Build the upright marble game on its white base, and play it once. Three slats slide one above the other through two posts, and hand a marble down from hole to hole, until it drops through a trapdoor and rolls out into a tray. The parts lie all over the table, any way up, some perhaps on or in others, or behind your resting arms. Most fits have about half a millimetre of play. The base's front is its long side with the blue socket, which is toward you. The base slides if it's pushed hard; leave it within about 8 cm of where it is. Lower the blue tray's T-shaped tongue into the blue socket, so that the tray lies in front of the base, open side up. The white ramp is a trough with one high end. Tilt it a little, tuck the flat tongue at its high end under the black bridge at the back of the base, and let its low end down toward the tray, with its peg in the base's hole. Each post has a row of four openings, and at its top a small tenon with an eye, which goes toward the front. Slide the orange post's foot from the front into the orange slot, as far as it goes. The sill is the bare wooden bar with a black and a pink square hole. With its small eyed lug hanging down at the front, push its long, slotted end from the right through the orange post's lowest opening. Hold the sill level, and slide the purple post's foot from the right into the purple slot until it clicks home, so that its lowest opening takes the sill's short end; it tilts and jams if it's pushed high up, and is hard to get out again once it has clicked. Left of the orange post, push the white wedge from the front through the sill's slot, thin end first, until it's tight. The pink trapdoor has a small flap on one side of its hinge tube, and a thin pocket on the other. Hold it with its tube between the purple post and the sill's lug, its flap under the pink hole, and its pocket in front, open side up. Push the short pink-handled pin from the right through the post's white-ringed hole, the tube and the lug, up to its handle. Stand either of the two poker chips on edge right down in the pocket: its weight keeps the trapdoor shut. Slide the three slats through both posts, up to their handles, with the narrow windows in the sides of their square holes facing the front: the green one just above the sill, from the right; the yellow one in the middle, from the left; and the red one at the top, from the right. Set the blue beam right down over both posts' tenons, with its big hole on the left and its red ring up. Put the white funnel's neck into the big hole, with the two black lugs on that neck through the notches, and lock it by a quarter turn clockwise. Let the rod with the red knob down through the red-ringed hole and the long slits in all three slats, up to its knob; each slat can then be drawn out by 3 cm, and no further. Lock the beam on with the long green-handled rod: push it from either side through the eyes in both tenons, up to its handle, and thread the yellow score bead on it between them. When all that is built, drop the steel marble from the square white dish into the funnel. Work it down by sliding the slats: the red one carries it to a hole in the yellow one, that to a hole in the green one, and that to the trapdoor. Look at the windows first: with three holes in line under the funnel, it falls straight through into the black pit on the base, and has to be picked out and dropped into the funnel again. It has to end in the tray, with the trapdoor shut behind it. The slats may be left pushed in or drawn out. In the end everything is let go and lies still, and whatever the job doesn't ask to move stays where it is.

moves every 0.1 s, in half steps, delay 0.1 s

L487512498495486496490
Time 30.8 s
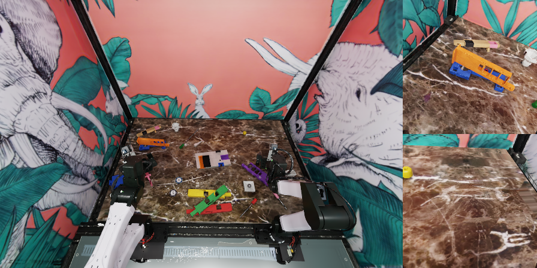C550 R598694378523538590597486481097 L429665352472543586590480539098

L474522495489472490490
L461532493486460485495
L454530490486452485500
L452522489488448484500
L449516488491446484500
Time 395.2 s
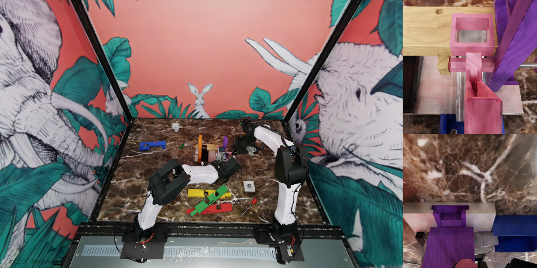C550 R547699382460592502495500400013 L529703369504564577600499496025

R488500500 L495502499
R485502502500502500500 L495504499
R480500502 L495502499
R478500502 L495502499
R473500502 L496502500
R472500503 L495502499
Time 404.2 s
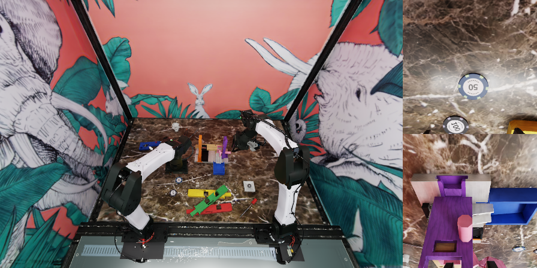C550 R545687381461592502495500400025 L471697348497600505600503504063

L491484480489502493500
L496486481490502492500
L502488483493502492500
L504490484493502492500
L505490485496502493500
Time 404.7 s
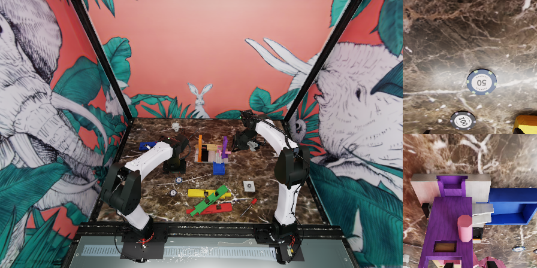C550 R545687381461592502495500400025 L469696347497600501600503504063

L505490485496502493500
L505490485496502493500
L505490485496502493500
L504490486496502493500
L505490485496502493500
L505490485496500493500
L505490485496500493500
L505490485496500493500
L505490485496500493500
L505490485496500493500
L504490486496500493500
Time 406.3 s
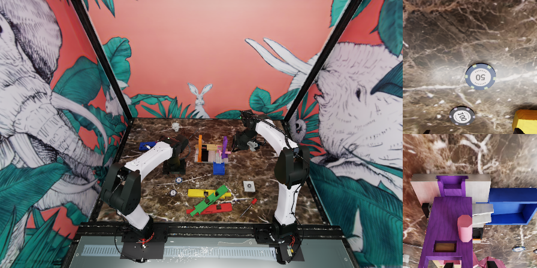C550 R545687381461592502495500400025 L469696345498600499600502504063

L502490496
L502490496
L502490496
L502490496
L502492499
L502496499
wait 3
L505530504500504500500
L509556507500508500500
L509560507500508500500
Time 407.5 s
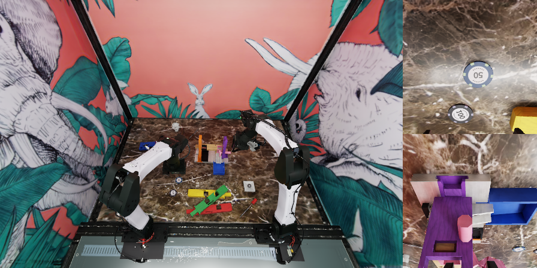C550 R545687381461592502495500400025 L470696345499600500600501503063

L509572507498510501500
L511570510500510500500
L511572510500510500500
L510564508498508501500
L509556507500506500500
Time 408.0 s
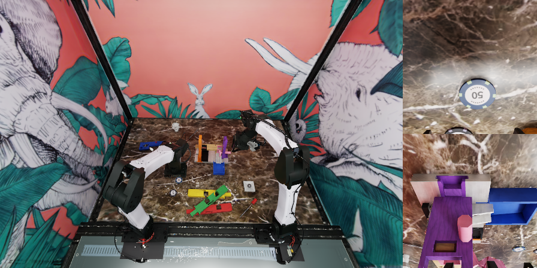C550 R545687381461592502495500400025 L470705346500600500600500499063

L506548503
L503546498
L503538498
L502538496
L501538495
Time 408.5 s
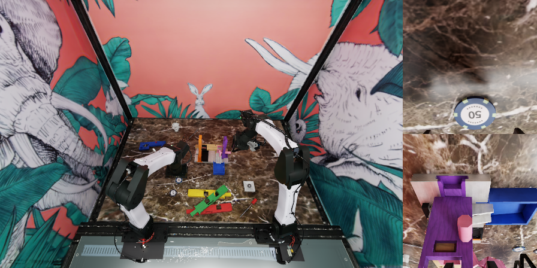C550 R545687381461592502495500400025 L471710348500600502600500498063

L500542493494504501500
L499542491494504501500
L499536491495502503500
L499530491
L499526491
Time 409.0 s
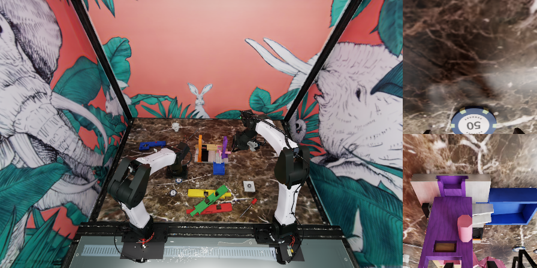C550 R545687381461592502495500400025 L471713348501600502600499497063

L499526491
L498526489495502503500
L498526489495502503500
L498526489495502503500
L497526488495502503500
L497526488495502503500
L498522489495502503500
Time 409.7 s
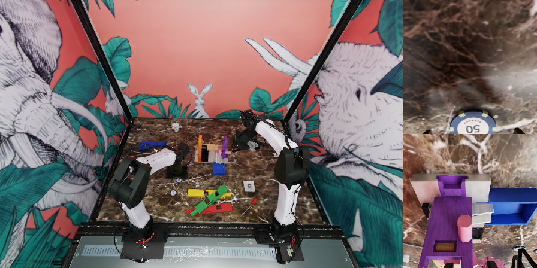C550 R545687381461592502495500400025 L471714348501600502600499497063

L501516495
L501514495
L501514495
L500514496
L500514496
L500514496
L500514496
L500514496
L499512494
L500506496
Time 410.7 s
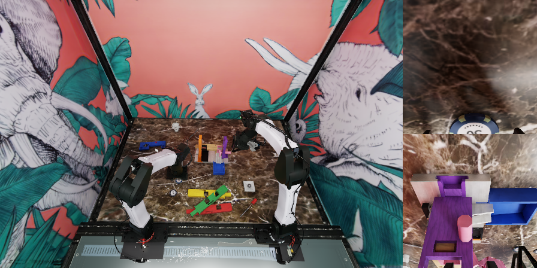C550 R545687381461592502495500400025 L471715347500600500600500497063

L501502497
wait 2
L502504499
L500508500
L499512498
L499514498
L499514498
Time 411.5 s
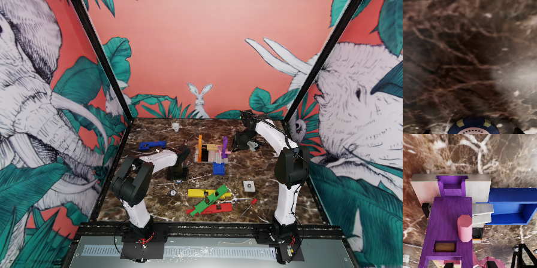C550 R545687381461592502495500400025 L471717347500600500600500497063

L500512500
L500500500
L500500500
L500498500
L501496502
L501494502
L501492502
L501492502
L501492502502500499462
L501492502502500499462
L501494502502500499480
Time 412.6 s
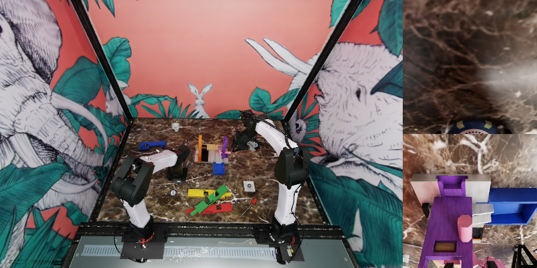C550 R545687381461592502495500400025 L471717347500600500600500496042

L501494502502500499488
L501494502502500499488
L501494502502500499488
L501494502
L501494502
L501494502
L501494502
L501494502
L501494502
L501494502
L501494502
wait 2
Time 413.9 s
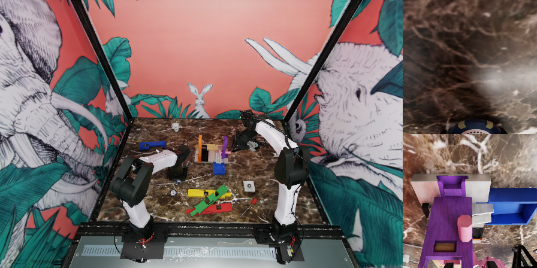C550 R545687381461592502495500400025 L472716347500600500600500496039

hold
hold
R522490487503494501540 L498468501
R544480472508486502540 L500438500
R563470461511480503522 L501412502
R551462468514480504500 L500426500
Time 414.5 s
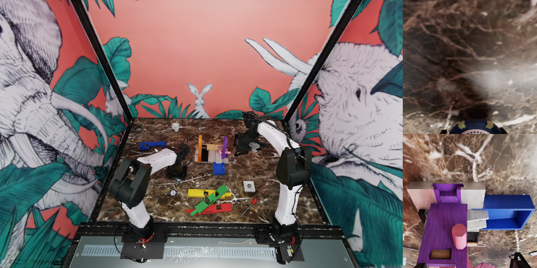C550 R549688379461592501497500400064 L472711348501600501600499496039

R531460470520468507500 L504446495503502489490
R516468468521458508500 L509464495506504475490
R508474465524450509500 L518462503513506462490
R502470471528446509500 L525460511519506454490
R499468475530446508500 L532462518522508450490
